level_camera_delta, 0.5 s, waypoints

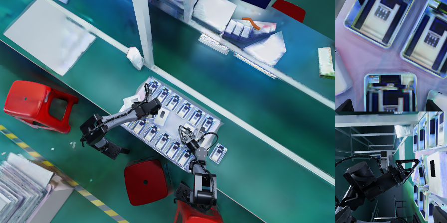R 77 1187 173, -58 2 81, -1 100 -3, 92. L -105 1271 329, 9 89 45, 99 -4 -13, 81. Camera 1317, 0 97 22, 100 0 0

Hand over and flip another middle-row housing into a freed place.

R500500500500500500501 L501527495495501506501
